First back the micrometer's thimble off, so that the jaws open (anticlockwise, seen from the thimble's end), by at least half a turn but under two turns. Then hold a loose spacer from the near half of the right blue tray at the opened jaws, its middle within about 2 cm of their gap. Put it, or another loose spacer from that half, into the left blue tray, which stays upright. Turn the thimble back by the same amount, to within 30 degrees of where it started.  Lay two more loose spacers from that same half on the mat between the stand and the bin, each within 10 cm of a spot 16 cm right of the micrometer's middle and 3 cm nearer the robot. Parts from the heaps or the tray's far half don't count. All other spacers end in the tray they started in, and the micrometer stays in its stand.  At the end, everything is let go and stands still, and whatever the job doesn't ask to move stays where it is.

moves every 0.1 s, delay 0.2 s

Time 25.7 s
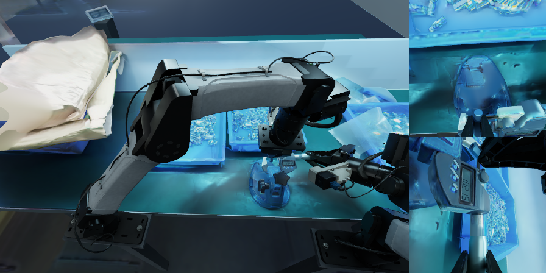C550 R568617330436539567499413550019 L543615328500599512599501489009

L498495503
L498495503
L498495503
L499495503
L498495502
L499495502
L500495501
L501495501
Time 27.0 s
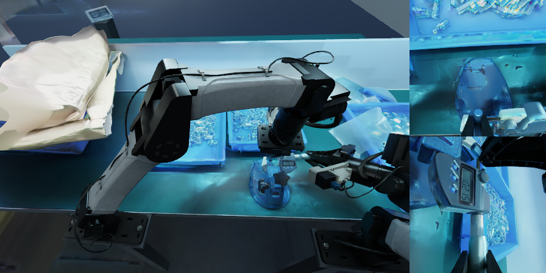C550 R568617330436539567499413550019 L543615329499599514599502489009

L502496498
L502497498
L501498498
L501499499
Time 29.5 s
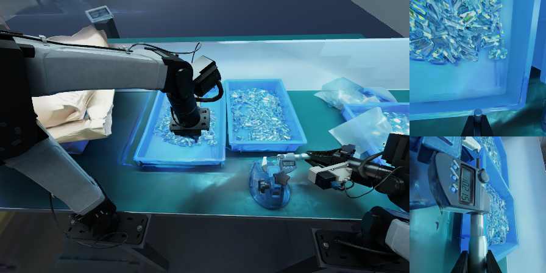C550 R568617330436539567499413550018 L490615347511598517599490490009

L491550499488505509492
L491545497488503509492
L492534497491502507492
L493528498492501506492
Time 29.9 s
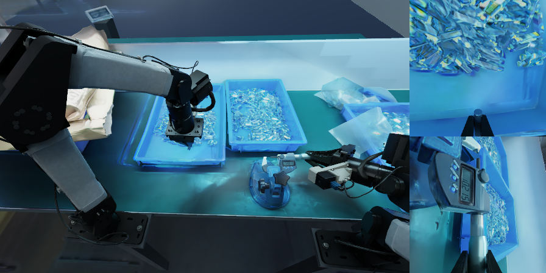C550 R568617330436539567499413550018 L485627348505600507599497485009

L495520499495501504516
L497515500496500502516
L498512501497500501512
L498511501
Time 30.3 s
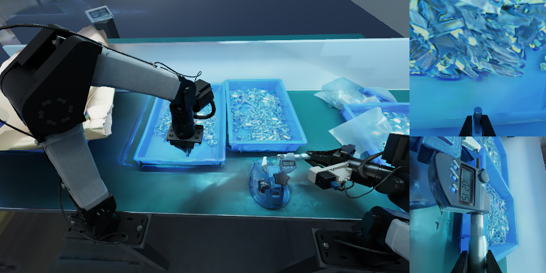C550 R568617330436539567499413550018 L484633347500600502599500484018

L497511501498500502500
L497511501498500502500
L497510500
L498506500
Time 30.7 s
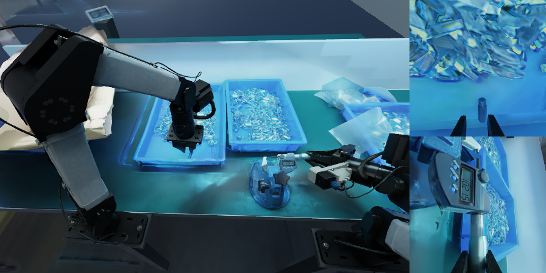C550 R568617330436539567499413550018 L484633348500600501599500485024

L499503500
L499502500
hold
hold
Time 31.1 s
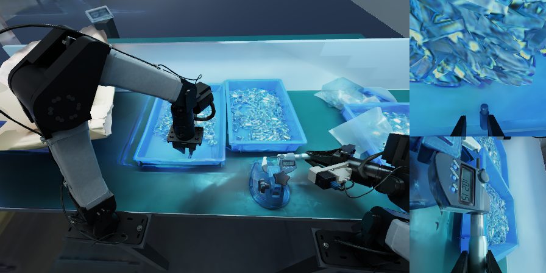C550 R568617330436539567499413550018 L483635348499600500599501484024

hold
R501499502494500500500 L501484501501500499500
R502497504488500499500 L502468502503500497500
R502498505478500498500 L502440504506500495500
R502498506473500497500 L505414510511500491500
R502499506467500497500 L497406513519499490500
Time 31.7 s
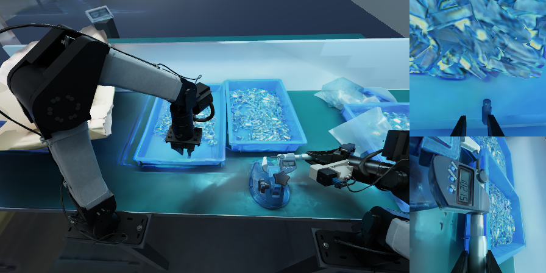C550 R568617329436545562500419559018 L482633346497600497599503484024

R502500506463500497500 L484413511523498491500
R502501505458500496500 L470435509521496497500
R502503504454501496500 L463452512519495502500
R503503504452501495500 L473471511513497504500
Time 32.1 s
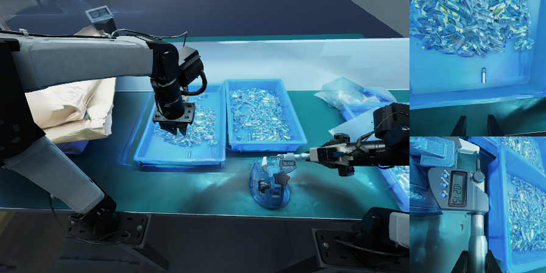C550 R568618329434566536499452588018 L479608347506599511599496486024

R503504503452501495500 L484482507508499504500
R503504502453501495500 L493488503505500502500
R503504501455501495500 L496488502504500501500
R502504500459500495500 L496488502504500501500
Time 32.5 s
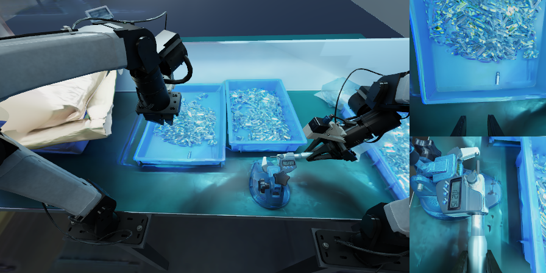C550 R568618328434575493498508600018 L472601349503598521599499489024

R502504499462500494500 L497488502504500500500
R502504498468499495500 L498488503504500500500
R502503498472499495500 L500490503504500499500
R502503497481499495500 L500495502
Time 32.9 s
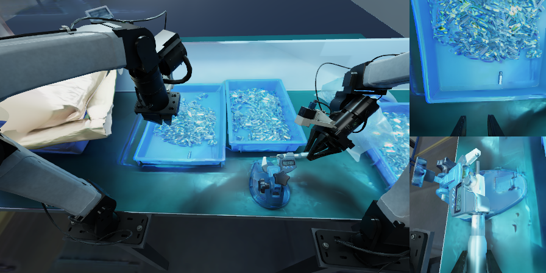C550 R568618328434563459498553585018 L471600349502597522599501489024

R502502497489498496500
R502502497494498496516
R502502497495498496516
R503503495495497496509
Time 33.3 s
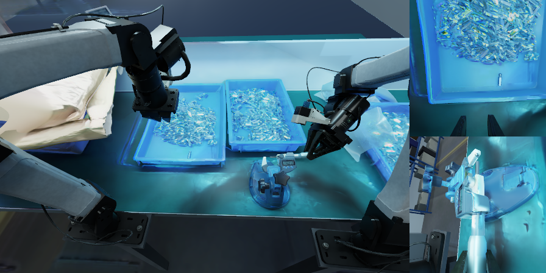C550 R568617328433555450498567575021 L471598350502597525599501489024

R505505492495496495500
R506505492495495494500
R506506492495495495500
R506504492504496495507
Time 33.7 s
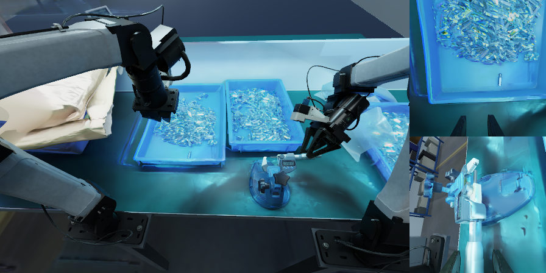C550 R567617329432554451499567574033 L471598350502597525599501489024

R505502492513497497507
R503500492527498498500
R502496492536499499500
R502495494545499501500
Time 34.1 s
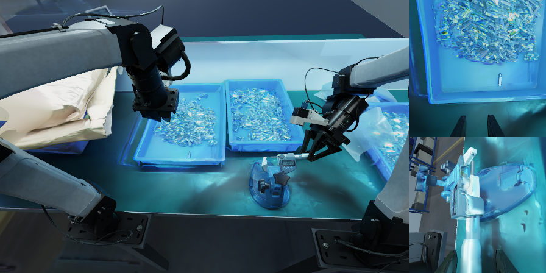C550 R568619328435560452500562578040 L471598350502597525599501489024

R501497494549499502500
R500498495553499503500
R499498495555499504500
R498498495554499504500
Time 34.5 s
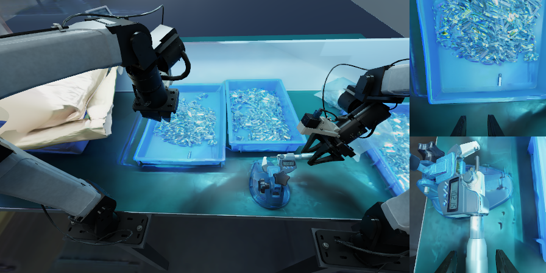C550 R568619328438578489500514599040 L471598350502597525599501489024

R497499495553498505500
R496499496549498504500
R495500495545497504500
R495499495537497504500
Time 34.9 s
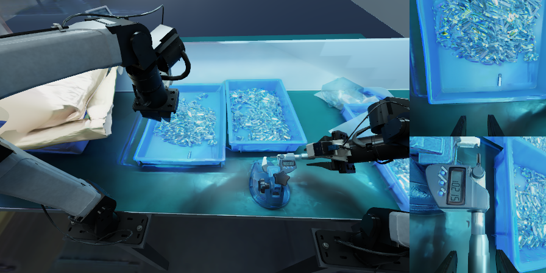C550 R569619329438568539500450586040 L471598350502597525599501489024

R495500495530497504500
R496499496519497503500
R497499495510498503500
R499500496504499502474
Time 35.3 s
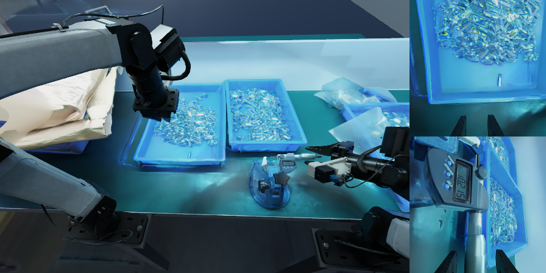C550 R569617331438544564498417555040 L471598350502597525599501489024

R500501497503500501474
R500502497502500501488
hold
hold
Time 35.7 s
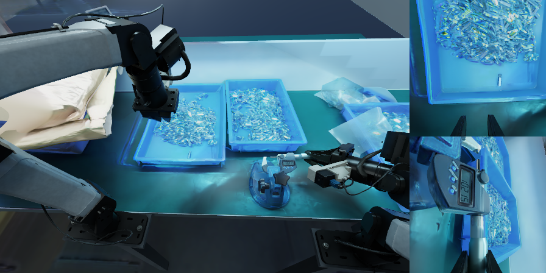C550 R568617330436541565498415552019 L471598350502597525599501489024

hold
R501498500497500500506
R502497502490500499500
R502496504480500498500
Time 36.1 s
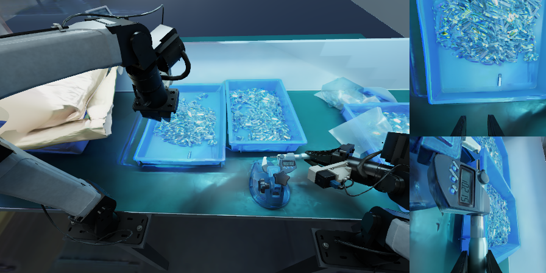C550 R568617330436540565499414552019 L471598350502597525599501489024

R502496506474499497500
R502497507468499496500
R502498507464499496500
R502498507460499495500
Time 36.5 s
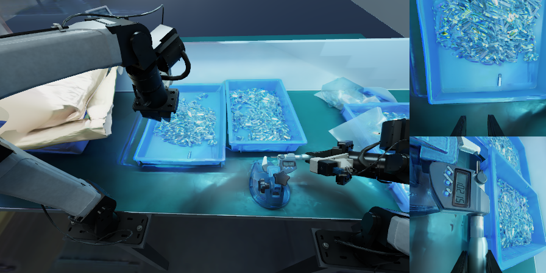C550 R568618329435556552501433574019 L471598350502597525599501489024

R503499506456499495500
R503501505454500495500
R503502504453500495500
R503502503455500495500
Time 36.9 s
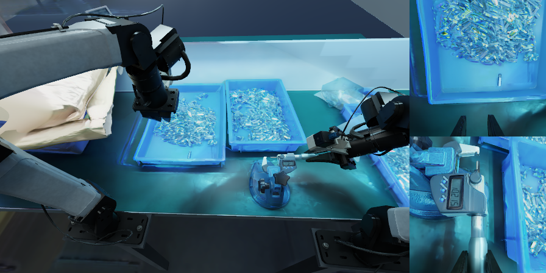C550 R568618328434574515499480598019 L471598350502597525599501489024

R502502503456499495500
R502502502461499495500
R502502502464498496500
R502501501470498496500
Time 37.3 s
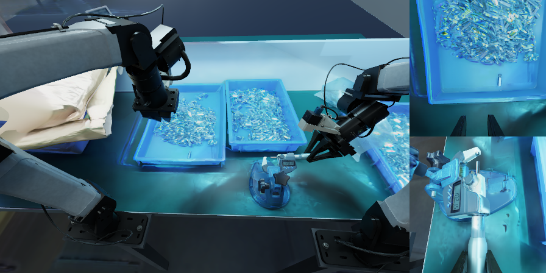C550 R568618327434570473499536593019 L471598350502597525599501489024

R502501501474498496500
R502500501485497496500
R502500500492497497500
R502500500497497497500
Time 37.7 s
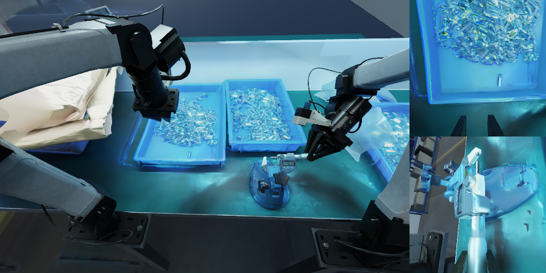C550 R568618327433556450499566575019 L471598350502597525599501489024

R502501501498497497500
R502501500498497497520
R502501500498497497520
R502501500498497497511
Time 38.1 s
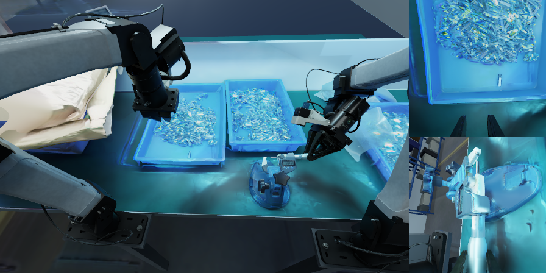C550 R568618327434554449499568573023 L471598350502597525599501489024

R501501498498497498500
R501501498498498498500
hold
hold
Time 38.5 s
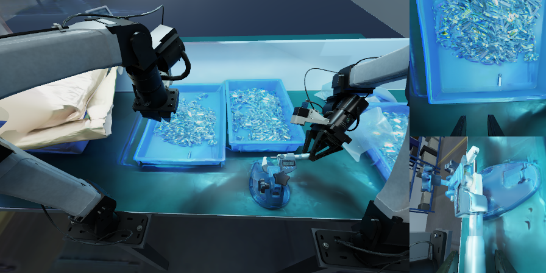C550 R568618327435555447499569572038 L471598350502597525599501489024

hold
hold
hold
R506490507512500501500
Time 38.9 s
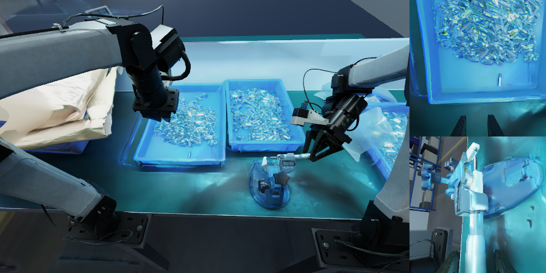C550 R569618327436555446500570572038 L471598350502597525599501489024

R513480513525500502500
R512473527525507496500
R510469539521515489500
R499477546509526482493
R489482546500535478493
R480486543494541477492
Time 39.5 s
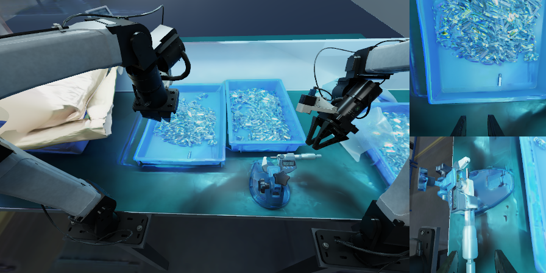C550 R571612336438569463509552585036 L471598350502597525599501489024

R477488541492544476495
R476490537492547476495
R475492535493549475500
R472494530494549475500
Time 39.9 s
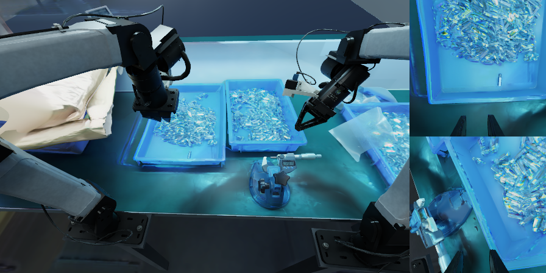C550 R565610350447583482548546575027 L471598350502597525599501489024

R471495528496550474500
R469500526498550474500
R468506526498551473500
R470519523498549474500
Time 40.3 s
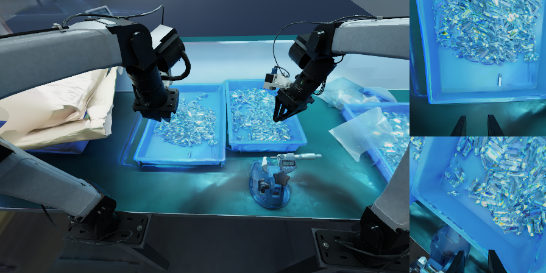C550 R552610359467594495583531545025 L471598350502597525599501489024

R472525521499547474500
R483531515501538480500
R490536513504528486500
R499537509504519492500
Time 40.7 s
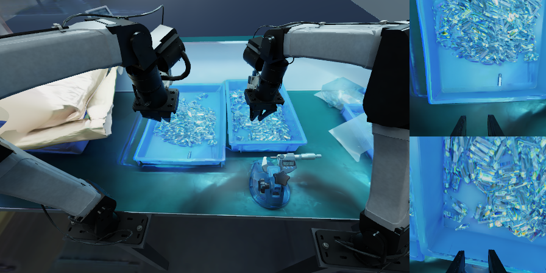C550 R538617364492600499599508507025 L471598350502597525599501489024

R502539506503511495500
R506530499500506496492
R507519496499503496492
R505508498500502497500
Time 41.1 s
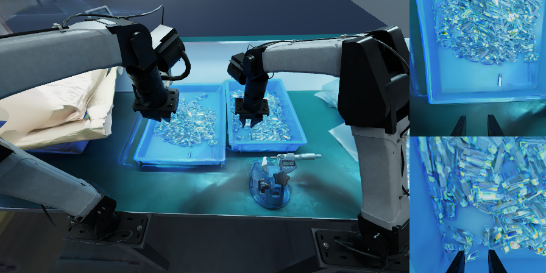C550 R535628367500600502599501490023 L471598350502597525599501489024

R504505500
R504505500
R504505500
R504505499
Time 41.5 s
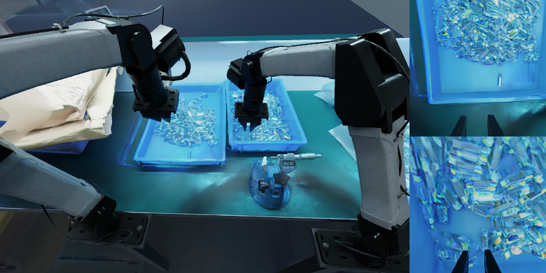C550 R536630366501600501599499488018 L471598350502597525599501489024

R503503499
R501502500
R500500500
hold
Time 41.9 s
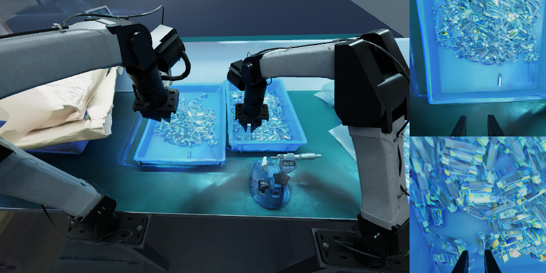C550 R536631366503600502599497487018 L471598350502597525599501489024

R501502501
R503504503
R503504503
R503504502
R503502502
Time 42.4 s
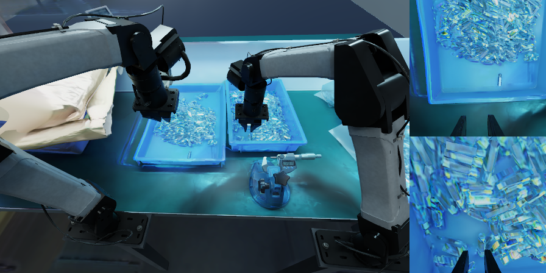C550 R536631367503600502599498487018 L471598350502597525599501489024

R503501502
R503501502
R502501501
R502500501
R502500501
R502500501
hold
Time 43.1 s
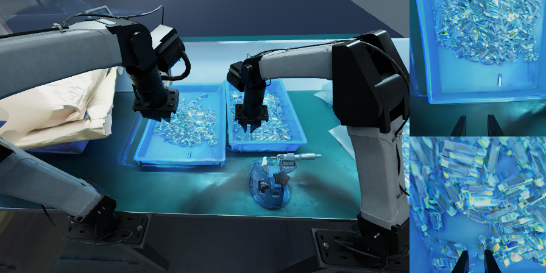C550 R536632367503600502599497488018 L471598350502597525599501489024

hold
hold
hold
hold
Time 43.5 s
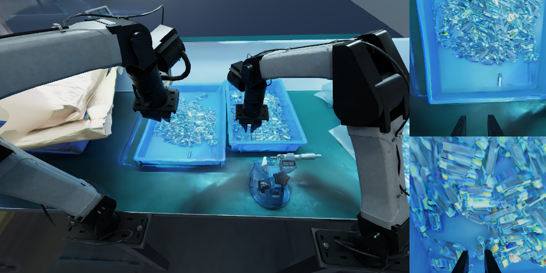C550 R537632367503600502599497488018 L471598350502597525599501489024

hold
R500502500
R499504500
R500508499498500499500
R501512497497500498500
R501513497496500498500
R501510497497500499500
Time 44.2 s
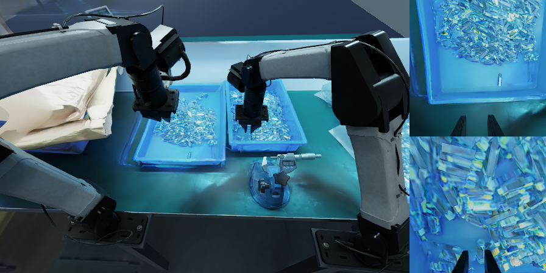C550 R537634367503600501599497488018 L471598350502597525599501489024

R501506498
R500503499499500500500
R500503499
R500503499
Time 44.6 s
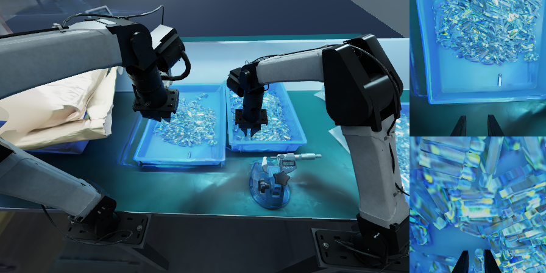C550 R537637366505600498599495488018 L471598350502597525599501489024

R500503499
R500503499
R500503499
R500503499
R500503499
R500503499
R500502499
R500502499
R500502499
R500502499
R500502499
R500502499499500499483
R500502499499500499483
R502502499499500499492
R501502499499500499492
R501502499499500499492
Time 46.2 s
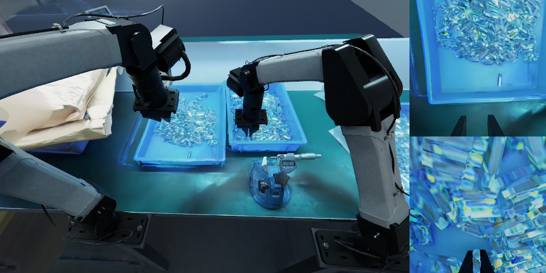C550 R537637366504600498599496488009 L471598350502597525599501489024

R500497501501500500492
R499492504503500501492
R498481506505500502492
R496470508508500503492
R495454511512500506492
R494438513515500508492
R510409512518500509492
R528388508519500509492
R550406497514498507492
R561435488510496504492
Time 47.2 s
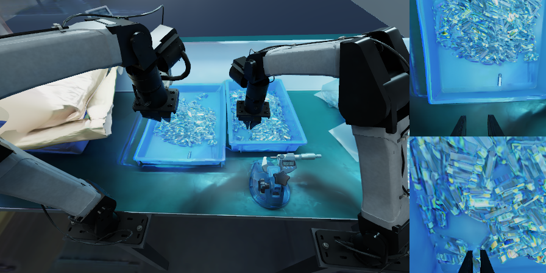C550 R538625368500600506599501487009 L471598350502597525599501489024

R566467474503493501492
R567482468499491499492
R565479466501489499492
R564472468504488500492
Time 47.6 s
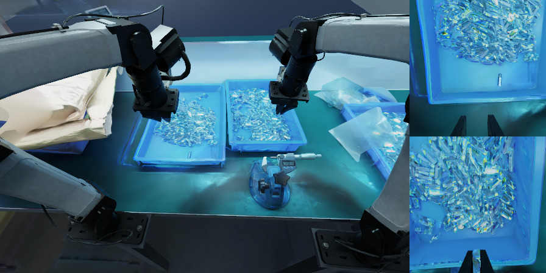C550 R561611364499600510599503486009 L471598350502597525599501489024

R560471466509488498492
R557475465512489497492
R551483461515489494492
R548489463518490491492
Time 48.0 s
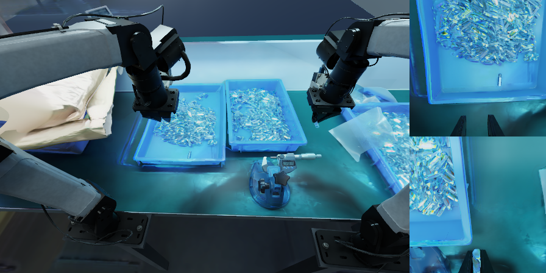C550 R584609352500600507600501490009 L471598350502597525599501489024

R543503459516490489492
R541515457514491488492
R535526457507492490492
R529530458502492493492
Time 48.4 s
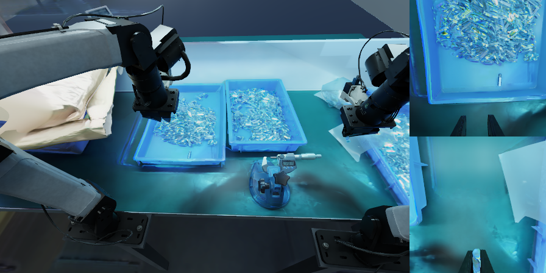C550 R600612339505597522600496495009 L471598350502597525599501489024

R516529469496492498492
R505527478492493502492
R498524488490494504492
R495525490488496506492
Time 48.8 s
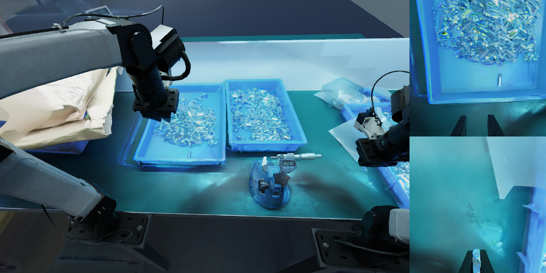C550 R609625325509598517600492498009 L471598350502597525599501489024

R495517494492497505492
R496509498496498503492
R497503501499499502492
R497502501500499502492
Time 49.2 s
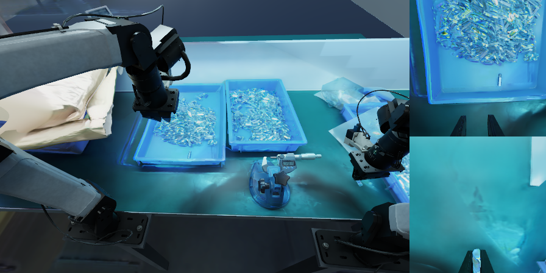C550 R608635319501600500600499503009 L471598350502597525599501489024

R498498503502499501516
R499495505504499500516
R499495505504500500512
R500495505503500499500
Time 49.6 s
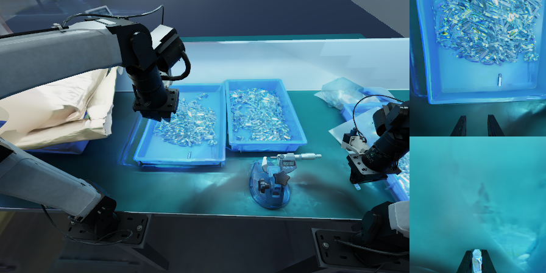C550 R607638318499600495600501503017 L471598350502597525599501489024

R500495505503500499500
R500495505504500499500
R500495505504499499500
R500495504503500499500
R500495503
R500496502
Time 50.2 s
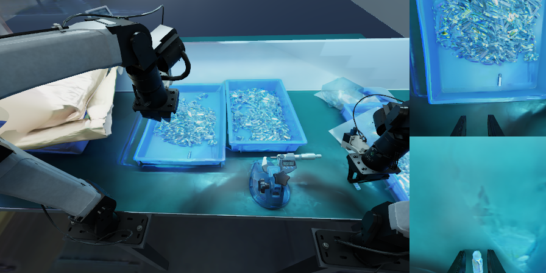C550 R607638319499600496600501503023 L471598350502597525599501489024

R500497501
R500498501
hold
hold
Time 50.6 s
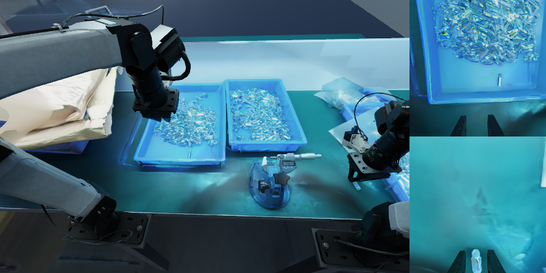C550 R608637319500600498600500503023 L471598350502597525599501489024

hold
R500487503
R500475506
R498456522503503499500
R494444536505506498500
R480451551505515498500
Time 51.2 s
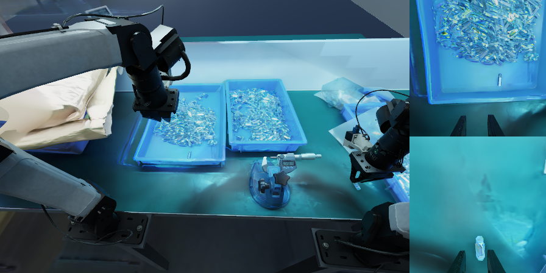C550 R607632318498600494600502503023 L471598350502597525599501489024

R468464561504523498500
R456479561501532499500
R450486556499538499500
R443490548499543499500
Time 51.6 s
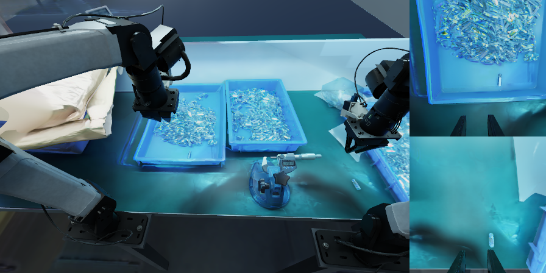C550 R599617334500600499600500494023 L471598350502597525599501489024

R438493542499546498500
R433499533499549498500
R430502529499551498500
R428504525499552498500
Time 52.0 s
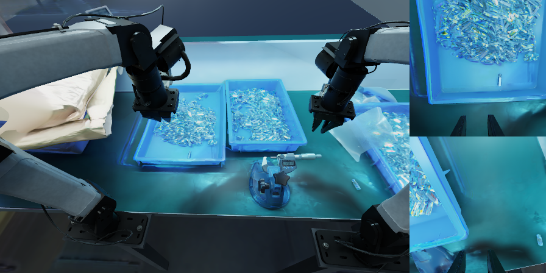C550 R579613349500600497592499460023 L471598350502597525599501489024

R427504525499552498500
R431510522499549498500
R435515521499547498500
R454528513499536497500
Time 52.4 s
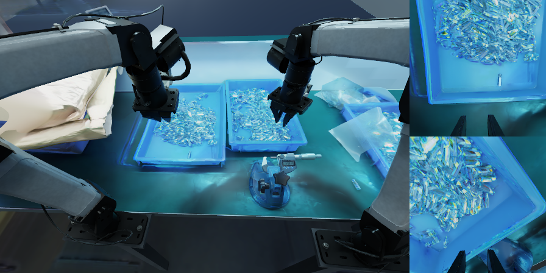C550 R554613357499600496566497425023 L471598350502597525599501489024

R470538507499526497500
R485544503499516498500
R492548499499509497500
R499539493497505496495
